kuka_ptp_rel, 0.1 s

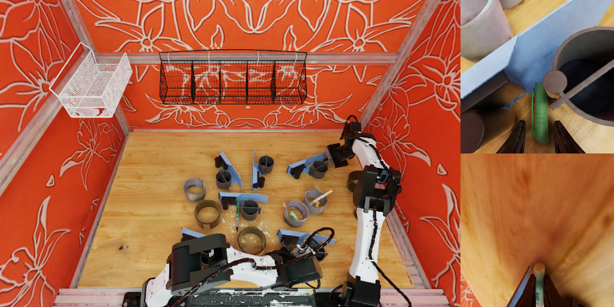R joints -12 146 130 -57 -19 63, 556 -362 18, 32 27 -91, -88 -26 -39, 9. L joints -83 119 70 -10 -30 -26, 144 -152 16, 55 -39 -74, -69 -70 -15, 30. Camera -126 68 894, 64 0 -77, 0 -100 0

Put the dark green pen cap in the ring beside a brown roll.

R: GRIP(0.0)
L: PTP_REL {A1 -0.03, A2 0.04, A3 0.06, A4 -0.02, A5 -0.02, A6 -0.04}
L: GRIP(30.8)
